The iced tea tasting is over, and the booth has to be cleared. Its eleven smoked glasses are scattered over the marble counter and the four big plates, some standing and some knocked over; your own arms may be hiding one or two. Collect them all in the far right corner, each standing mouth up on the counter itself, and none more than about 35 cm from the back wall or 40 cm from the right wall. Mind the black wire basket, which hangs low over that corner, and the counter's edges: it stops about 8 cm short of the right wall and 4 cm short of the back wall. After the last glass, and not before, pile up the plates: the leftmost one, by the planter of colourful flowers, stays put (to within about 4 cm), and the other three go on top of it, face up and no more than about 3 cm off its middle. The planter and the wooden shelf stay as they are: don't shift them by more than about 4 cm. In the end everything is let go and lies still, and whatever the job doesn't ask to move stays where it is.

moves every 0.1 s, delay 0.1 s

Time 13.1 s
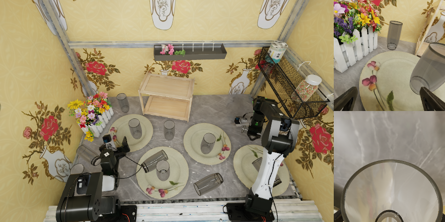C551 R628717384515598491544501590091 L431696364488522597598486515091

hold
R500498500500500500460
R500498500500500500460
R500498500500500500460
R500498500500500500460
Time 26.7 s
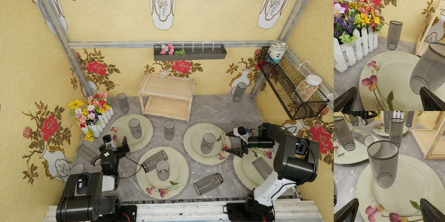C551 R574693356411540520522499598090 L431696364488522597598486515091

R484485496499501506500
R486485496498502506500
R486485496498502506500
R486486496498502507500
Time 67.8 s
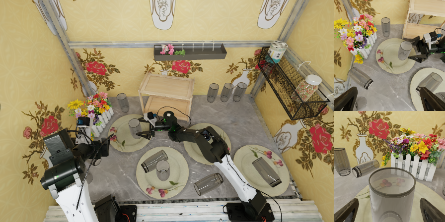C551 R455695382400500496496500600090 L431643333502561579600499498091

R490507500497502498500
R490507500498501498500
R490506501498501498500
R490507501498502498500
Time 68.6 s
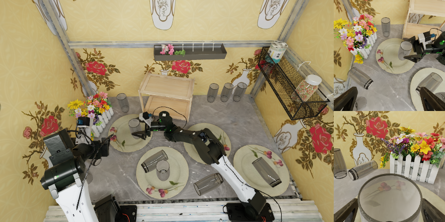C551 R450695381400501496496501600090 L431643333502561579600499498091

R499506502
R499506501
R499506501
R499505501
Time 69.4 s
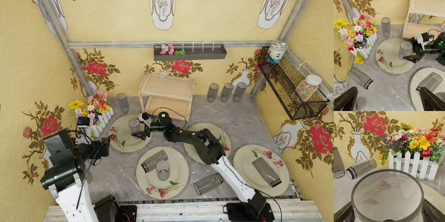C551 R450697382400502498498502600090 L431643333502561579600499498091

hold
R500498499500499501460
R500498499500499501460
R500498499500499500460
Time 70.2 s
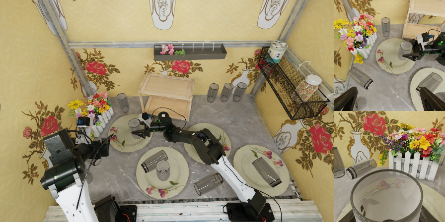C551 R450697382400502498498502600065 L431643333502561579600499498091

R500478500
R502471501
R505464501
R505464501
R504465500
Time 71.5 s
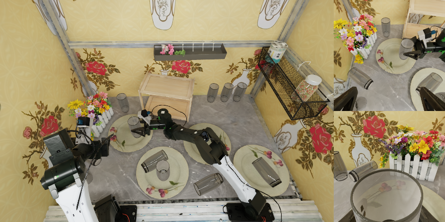C551 R450689382400504498498504600065 L431643333502561579600499498091

R500497500
R500506500
R500508500
R500508500
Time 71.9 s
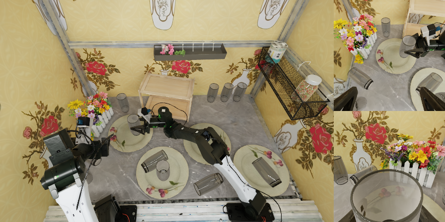C551 R450687382400502498498502600065 L431643333502561579600499498091

R499506500
R499506501
R499506501
R500506501
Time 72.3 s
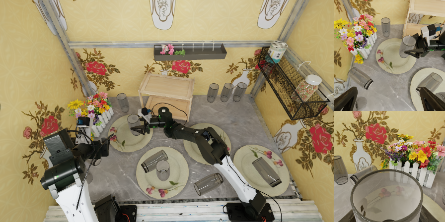C551 R450687382400502498498502600065 L431643333502561579600499498091

R500506501
R499506501
R513503505498502497490
R527499509497504494490
R540495513496506492490
R533480513499505495490
R533461512503506497490
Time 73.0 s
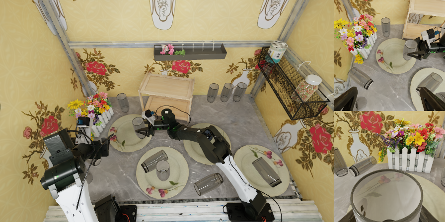C551 R459695385401511502503509600065 L431643333502561579600499498091

R534459508503505497490
R541467505500506494490
R544472505499507494490
R547477507499508493490
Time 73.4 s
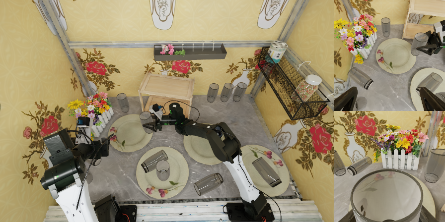C551 R470686387401515508509508599065 L431643333502561579600499498091

R549479508499509493490
R533483505500506495490
R532483501500506495490
R535484500500507495490
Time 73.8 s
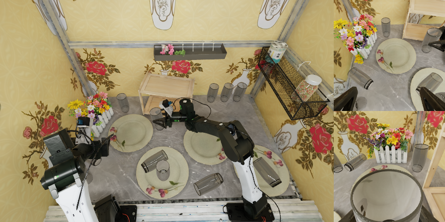C551 R483683392403520516518508598065 L431643333502561579600499498091

R543484498499508494490
R547480500500509495490
R551478503501510496490
R550481502502510496490
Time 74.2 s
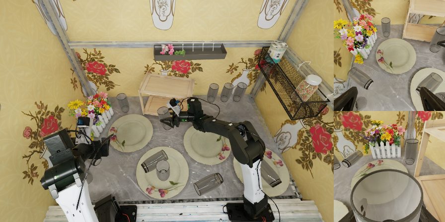C551 R496681391406525524526509596065 L431643333502561579600499498091

R548485498501510496490
R547488496501510496490
R547489496501510496490
R548488498502511497490
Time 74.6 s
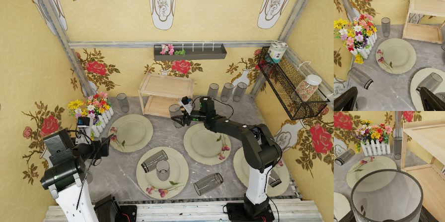C551 R511678392410528534537508593065 L431643333502561579600499498091

R548488499503512498490
R548490498503512498490
R546491502504513499490
R545490507505513499490
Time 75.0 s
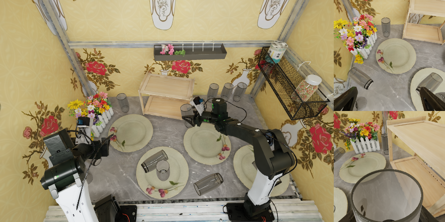C551 R527678392416530545549507587065 L431643333502561579600499498091

R545489510506513500490
R545489513506514500490
R544490515506514501490
R543490517506514501490
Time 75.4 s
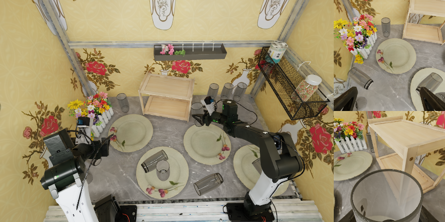C551 R541679397424529558561504579065 L431643333502561579600499498091

R542491518506514501490
R542492519505515501490
R542495519504515502490
R542498520504515502490
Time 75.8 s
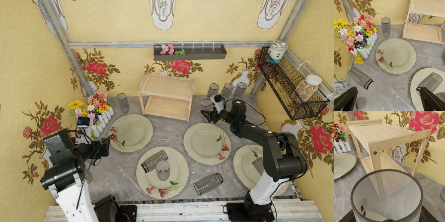C551 R555677403433526570572500569065 L431643333502561579600499498091

R542502521503516502490
R543507523502516502490
R529508516501512501490
R530508516501512501490
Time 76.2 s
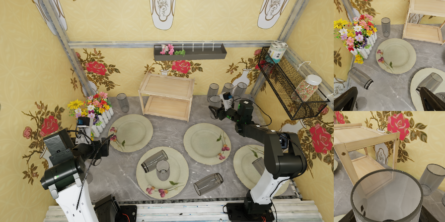C551 R567678410444523580582499558065 L431643333502561579600499498091

R533504517503513502490
R540505521503515502490
R547505523504518502490
R548504524504518502490
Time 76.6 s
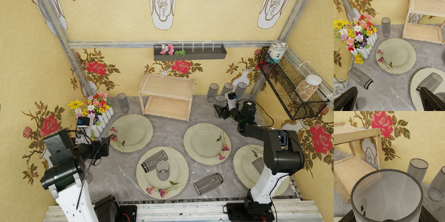C551 R578682414455522586588499547065 L431643333502561579600499498091

R546499525506518501490
R545495526507518501490
R546492527508518501490
R548491527509519501490
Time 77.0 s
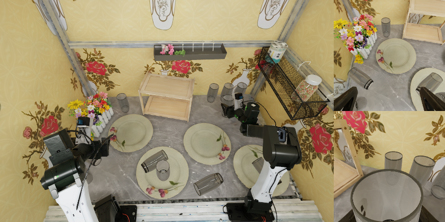C551 R591686421470520593595498531065 L431643333502561579600499498091

R549492526509519501490
R549493524508519501490
R550494524508519501490
R536491517507514500490
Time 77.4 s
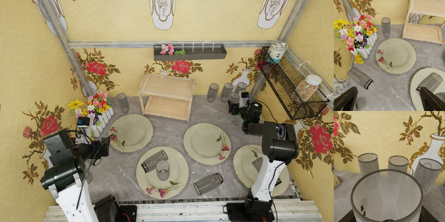C551 R604688427486516598599497515065 L431643333502561579600499498091

R536491517508515500490
R538492518508515500490
R545494522509517501490
R551497523508519501490
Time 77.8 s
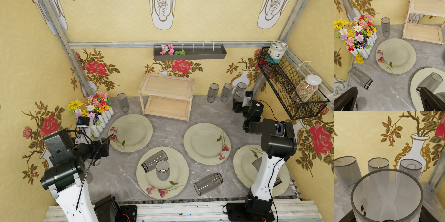C551 R613689433498512599600496503065 L431643333502561579600499498091

R552498521508519501490
R550497521508518501490
R544495520508515502490
R539493519507513502490
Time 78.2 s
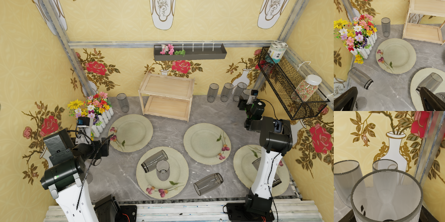C551 R627692440514508599599497487065 L431643333502561579600499498091

R529498515506510502490
R521504511505507502490
R515510508503505501490
R512511506503504501490
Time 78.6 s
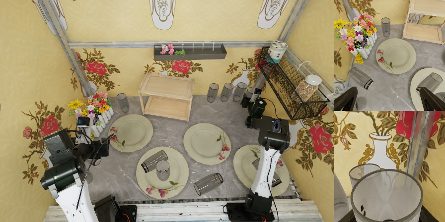C551 R633695444520506598598499480065 L431643333502561579600499498091

R510507504503503501490
R509500503505503500490
R508495502506503500490
R508497502505503500490
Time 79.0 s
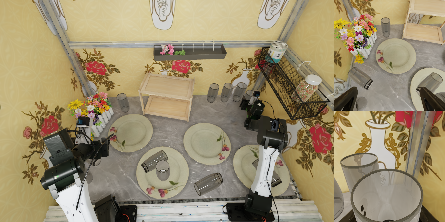C551 R634699444520507598598499480065 L431643333502561579600499498091

R507500501504503500490
R507502501503503500490
R507502501503503501490
R507502501502502501490
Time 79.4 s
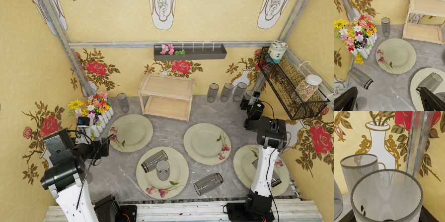C551 R634699444520504598598499480065 L431643333502561579600499498091

R507502501
R507502501
R507502501
R507502501
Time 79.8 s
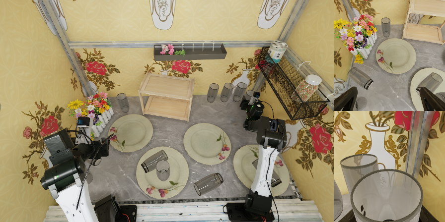C551 R634699444521503598598499479065 L431643333502561579600499498091

R506502501
R504502500
R502502500
hold
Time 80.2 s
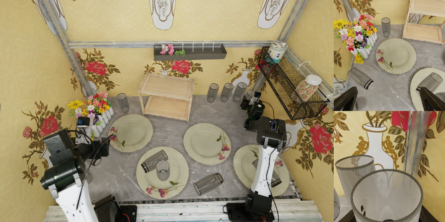C551 R635699445522503598598500478065 L431643333502561579600499498091

hold
hold
hold
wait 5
R499501500499500500526
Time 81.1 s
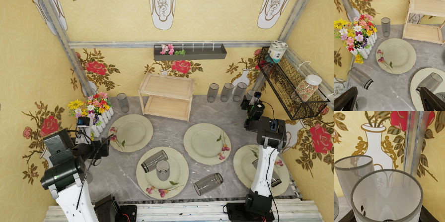C551 R636699444522502597597500478065 L431643333502561579600499498091

R499501500499500500526
R499501500499500500523
R499502500
R495503485
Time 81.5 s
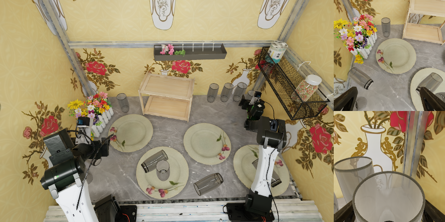C551 R636699445523502597597500477090 L431643333502561579600499498091

R492503471
R489503457
R492488468
R490471471506498498500
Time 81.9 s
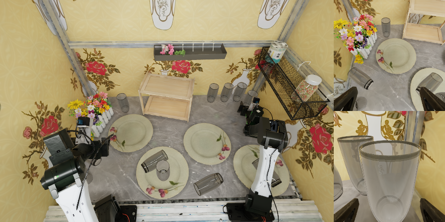C551 R633708434523510597597501477090 L431643333502561579600499498091

R487465469507497497500
R488472471505497498500
R481475472502493498500
R473477474500488498500
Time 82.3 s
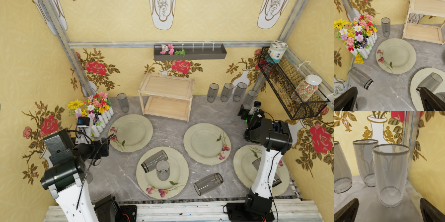C551 R630703426522507597598500478090 L431643333502561579600499498091

R464480469498484498500
R471480478499487498500
R468482479499485497500
R463486478497483498500
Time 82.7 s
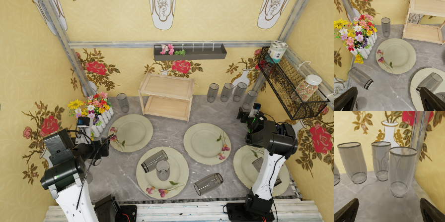C551 R623699419511509599599500489090 L431643333502561579600499498091

R459490474495481498500
R456490473495479498500
R453492471494478498500
R456497473494479498500
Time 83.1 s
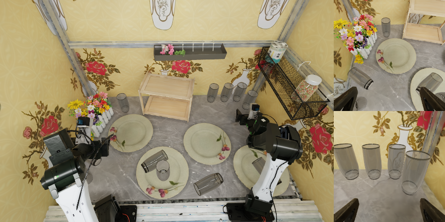C551 R614695412496512599600498504090 L431643333502561579600499498091

R454500472493479499500
R453501470494478499500
R457502471494480499500
R455501469494478499500
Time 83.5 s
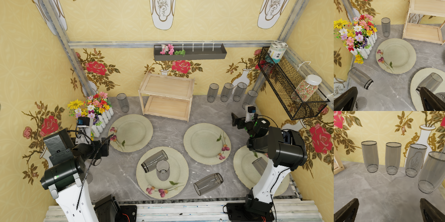C551 R603694405479516596598497522090 L431643333502561579600499498091

R454500468494478499500
R457502469494479499500
R456502467495478500500
R455504464495478500500
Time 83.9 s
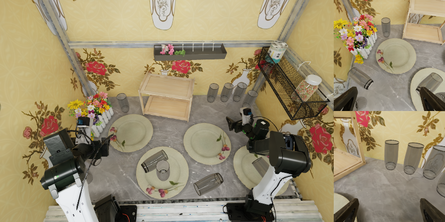C551 R593692399463518591592496538090 L431643333502561579600499498091

R459506465494480500500
R457504464495478500500
R456502463495477500500
R460504464495479500500
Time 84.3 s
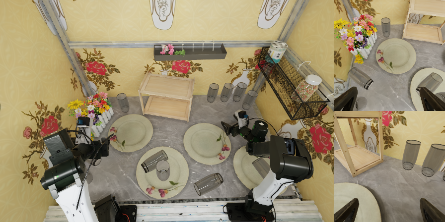C551 R583692391448520583584497554090 L431643333502561579600499498091

R458505461495478501500
R458506459495478501500
R461507461495479501500
R460505459496478501500
